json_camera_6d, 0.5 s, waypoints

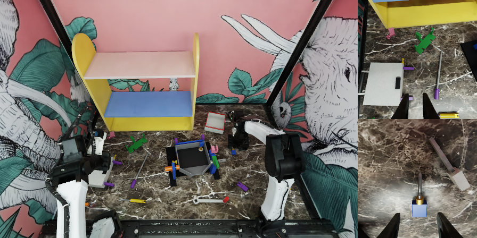R 300 162 960, 2 60 80, 99 9 -10, 47. L -298 152 729, 6 0 100, 100 7 -6, 18. Camera 878, 0 -64 -77
{"right": {"position": [0.300, 0.162, 0.960], "rotation": [0.127, -0.794, 0.594, 0.992, 0.087, -0.096], "gripper": 0.047}, "left": {"position": [-0.298, 0.152, 0.729], "rotation": [0.072, -0.997, -0.004, 0.996, 0.072, -0.059], "gripper": 0.018}}

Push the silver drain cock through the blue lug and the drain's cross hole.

{"right": {"position": [0.301, 0.175, 0.972], "rotation": [0.128, -0.786, 0.605, 0.992, 0.089, -0.094], "gripper": 0.048}, "left": {"position": [-0.298, 0.152, 0.728], "rotation": [0.076, -0.997, -0.010, 0.995, 0.076, -0.070], "gripper": 0.017}}
